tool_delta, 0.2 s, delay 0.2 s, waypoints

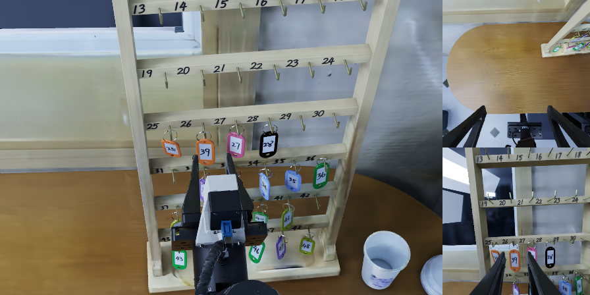R -6 586 437, -8 -34 94, 99 4 10, 34. L -275 628 275, -1 88 48, 100 1 1, 93. Camera 949, 1 78 62, 100 -1 0

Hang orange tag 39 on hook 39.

R491496504503501496501 L500500500
